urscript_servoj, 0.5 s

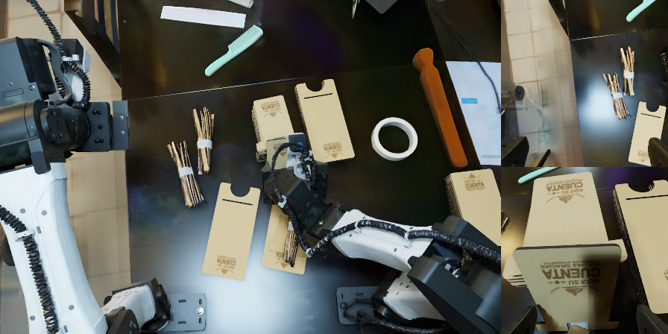R joints 48 84 26 13 32 31, 285 -49 62, 80 9 -60, 8 -100 -4, 84. L joints 13 76 98 -84 7 12, 271 272 318, 47 -1 -88, -2 -100 0, 94. Camera -17 43 918, 33 -1 -94, -4 -100 0
servoj([0.8364, 1.4630, 0.4507, 0.2255, 0.5586, 0.5449]) # right
rq_move(26) # right
servoj([0.2285, 1.3314, 1.7059, -1.4678, 0.1198, 0.2160]) # left
rq_move(0) # left

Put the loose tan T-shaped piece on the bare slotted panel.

servoj([0.8218, 1.5132, 0.4678, 0.2819, 0.5146, 0.5077]) # right
rq_move(27) # right
